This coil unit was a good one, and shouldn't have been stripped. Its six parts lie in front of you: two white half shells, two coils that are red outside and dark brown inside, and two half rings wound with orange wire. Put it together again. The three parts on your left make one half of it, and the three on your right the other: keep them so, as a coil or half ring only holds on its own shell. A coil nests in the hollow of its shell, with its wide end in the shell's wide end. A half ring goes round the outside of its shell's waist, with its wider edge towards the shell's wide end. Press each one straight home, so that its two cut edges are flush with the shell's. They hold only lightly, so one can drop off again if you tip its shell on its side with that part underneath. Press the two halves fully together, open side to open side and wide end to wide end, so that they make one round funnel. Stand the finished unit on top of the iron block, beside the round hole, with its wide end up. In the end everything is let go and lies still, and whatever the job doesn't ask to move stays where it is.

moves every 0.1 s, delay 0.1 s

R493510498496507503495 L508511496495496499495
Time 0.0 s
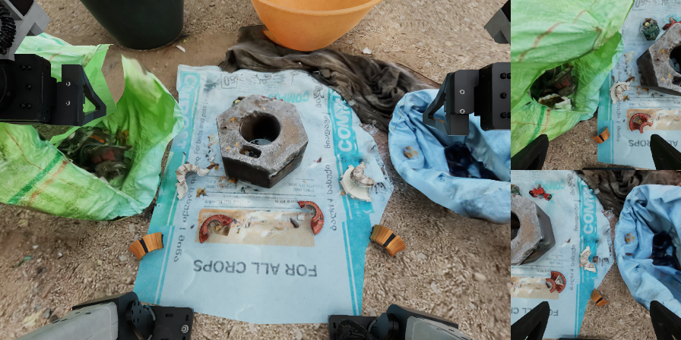C562 R573564308500588547600501498094 L438561313503587549600500495094

R485520496492513505495 L516521493491492497495
R473536493485524510492 L528539486483486495492
R468546491481534512492 L534549481478480494492
R467553489478541514492 L536556477475476493492
R468557488476546514492 L535558475473472493492
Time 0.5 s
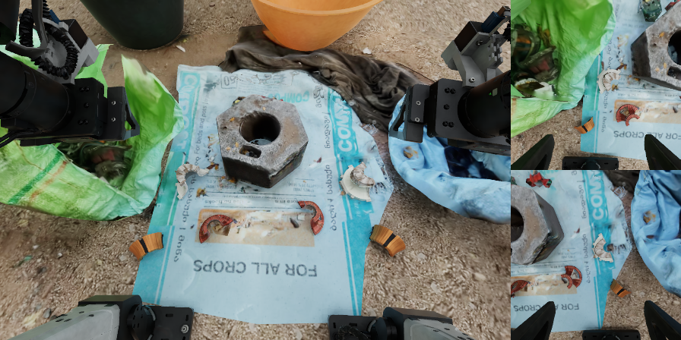C562 R560577306496595531597512477081 L451576309505595531600493505081

R468556489476548513493 L535559474472470494493
R466554490476548513500 L537558474472470494500
R464553491477548513500 L538557475472471494500
R460553490477548515500 L541556477473471493500
R458553490478544515500 L541553480476473492500
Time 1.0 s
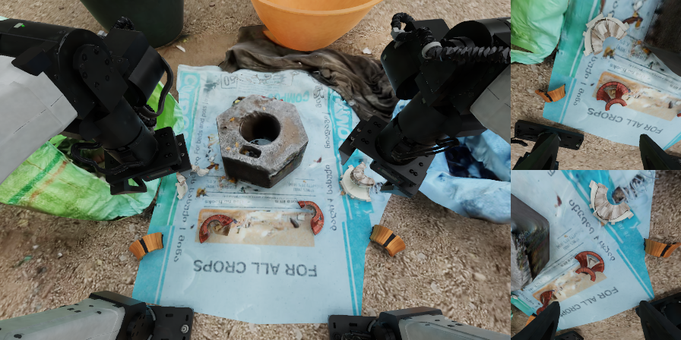C562 R547600302490599503569509428075 L465600300505600495592497538075

R458552491479541515500 L540550481479476492500
R467543493485530511500 L529540485486482493500
R476534495491520507500 L521531489492488495500
R484521497495512504500 L514519493496493496500
R489515497497507502500 L510513495498496497500
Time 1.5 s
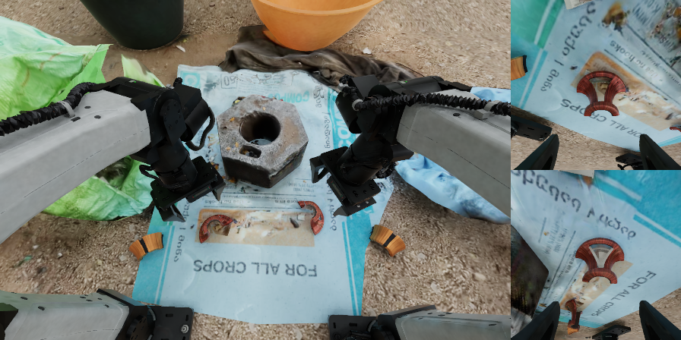C562 R536617300477597493539503408075 L475617295513597482583500556075

R494510496496504501500 L507507495497498498500
R496507494495502501500 L505504494497499499500
R497505492495502501500 L504502493496500499500
R498504491495501500500 L503502492496500499500
R498504490495501500500 L502502491495500499500
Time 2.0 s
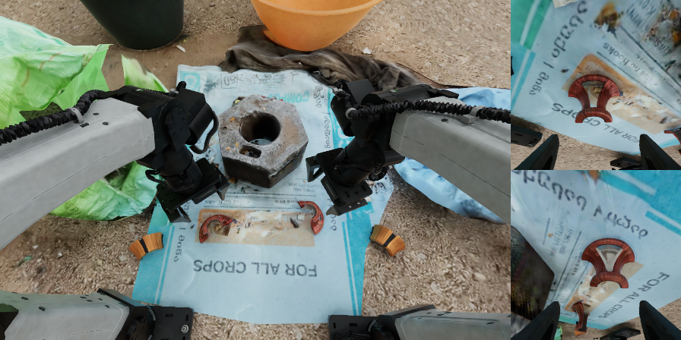C562 R535618302476597495538505407075 L476618296514598484582498557075

R499503490494501500500 L502502491495500500500
R499503490494501500500 L502502490495500500500
R499503489494501500500 L502502490495500500500
R499503489494501500500 L501502490495500500500
R499503489494501500500 L501502490495500500500
R499503489494501500500 L501502490495500500500
R499503489494501500500 L501502490495500500500
R499503490494501500500 L501502490495500500500
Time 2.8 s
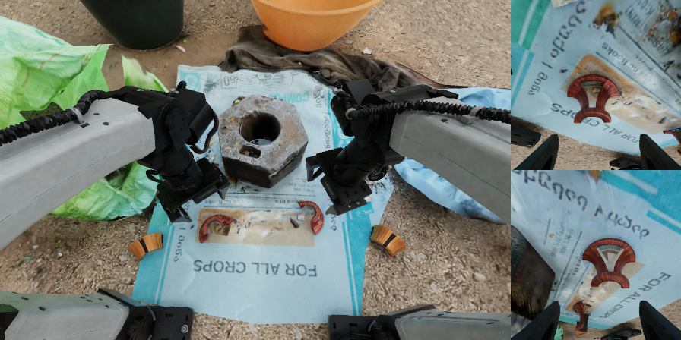C562 R535618302476597495537505407075 L476618296514598484582497558075

R499503490495500500500 L501502490495500500500
R500502491496500499500 L501501491495501500500
R500501492496500499500 L500501492496501500500
R500501493497500499500 L499500493496500500500
R501500494497500499500 L499499494497500500500
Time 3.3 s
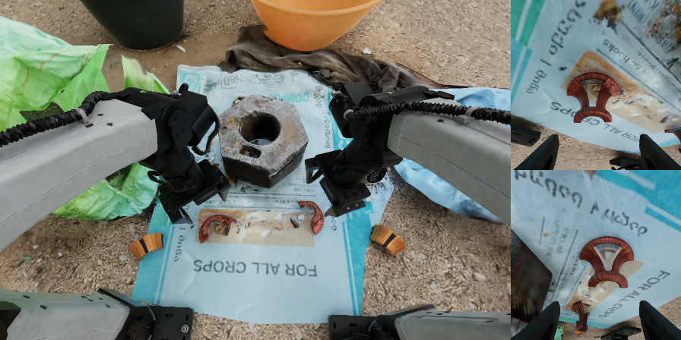C562 R535619301475597493536503407075 L477619295515597482582498558075

R501501494497500499500 L499499494497500500500
R501501494497500499500 L498499494
R501501494497499499500 L498499494
R500507490496499500500 L499505490496500501500
R498513486495499500500 L499512485495500501500
R496519485495499500500 L501518484495499500500
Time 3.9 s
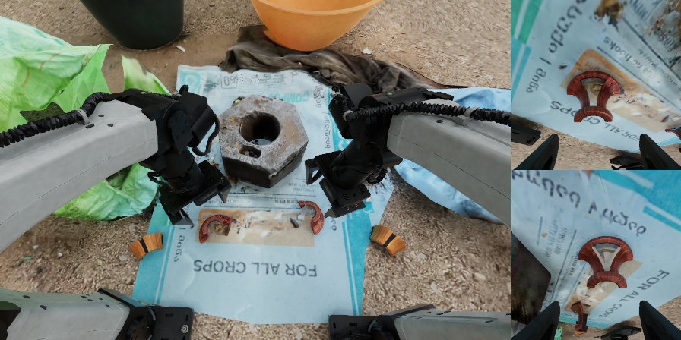C562 R535620299476597491536500407074 L476620293514597479582500558075

R494519491497499500500 L503518489496499499500
R494517497 L505516495
R495515500 L506513498
R496510501501500501500 L505510499
R496509502 L504508500
